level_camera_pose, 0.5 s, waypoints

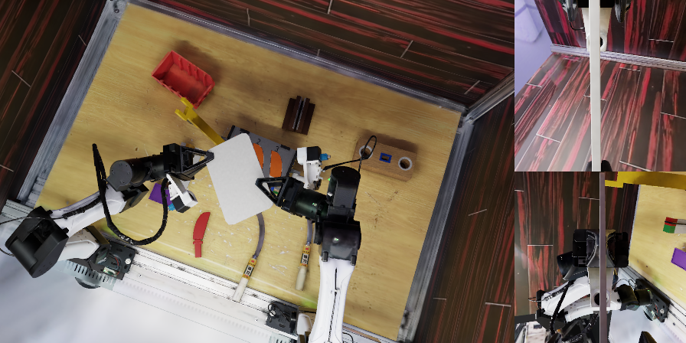R 18 1071 200, -85 32 42, 34 94 -2, 48. L -111 1120 274, 94 -33 9, 34 94 -2, 4. Camera 1469, 0 98 21, 100 0 0
R504768300415532542534594498048 L472780318594467509534594498004

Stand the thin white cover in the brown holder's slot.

R504768300415532542534594498005 L472780318594467509534594498000
